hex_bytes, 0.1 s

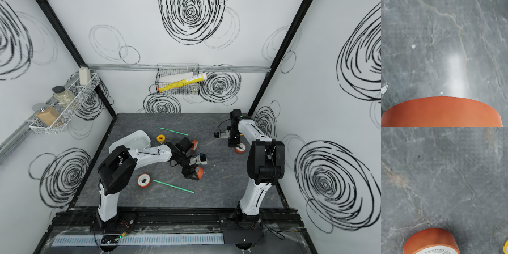R 270 700 478, 11 97 22, 9 -23 97, 89. L 46 732 275, 64 71 -29, -5 -34 -94, 71. Camera 802, 1 77 64, 100 -1 0

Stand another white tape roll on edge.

77D8367F687F72679800986D7F18A57AD8AA8FEA87
